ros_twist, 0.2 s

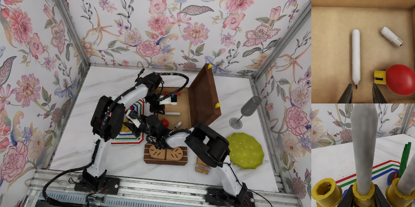R 295 214 97, 34 92 -19, 94 -34 0, 26. L 390 31 74, -2 -50 -87, -100 -6 6, 29. Camera -101 41 899, 54 4 -84, 9 -100 2

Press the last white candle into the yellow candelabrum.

right_twist: {linear: {x: 0.000, y: 0.000, z: 0.000}, angular: {x: 0.00, y: 0.02, z: 0.00}}
right_gripper: {position: 0.012}
left_twist: {linear: {x: -0.002, y: -0.002, z: 0.001}, angular: {x: 0.01, y: 0.02, z: 0.01}}
left_gripper: {position: 0.029}
